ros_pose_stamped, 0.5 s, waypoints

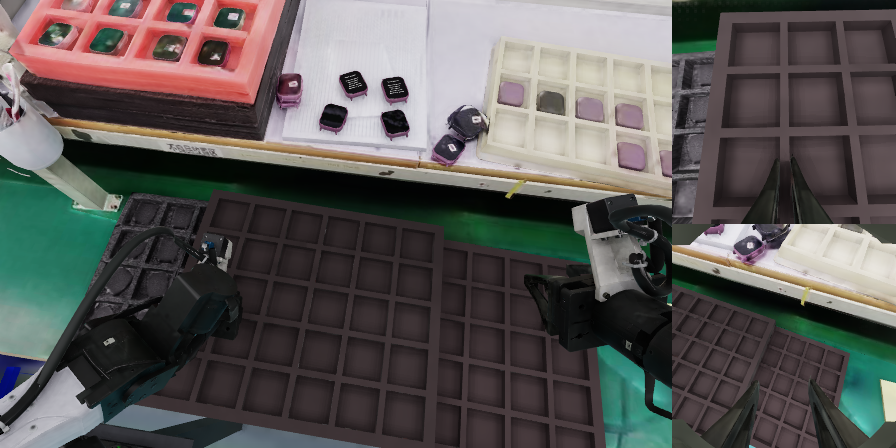R 321 -261 277, 60 20 -77, 32 -95 1, 50. L 282 179 100, 56 1 -83, -3 -100 -3, 9. Camera 170 -23 699, 40 6 -92, 14 -99 0
right_pose: {position: {x: 0.3208, y: -0.2614, z: 0.2767}, orientation: {x: -0.929, y: -0.153, z: -0.333, w: 0.052}}
right_gripper: {position: 0.0495}
left_pose: {position: {x: 0.2824, y: 0.1786, z: 0.1000}, orientation: {x: -0.956, y: 0.019, z: -0.292, w: 0.009}}
left_gripper: {position: 0.0095}

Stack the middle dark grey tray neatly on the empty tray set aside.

right_pose: {position: {x: 0.2883, y: -0.3200, z: 0.2477}, orientation: {x: -0.939, y: -0.164, z: -0.296, w: 0.053}}
right_gripper: {position: 0.0498}
left_pose: {position: {x: 0.2849, y: 0.2575, z: 0.1077}, orientation: {x: -0.953, y: 0.016, z: -0.302, w: -0.004}}
left_gripper: {position: 0.0000}
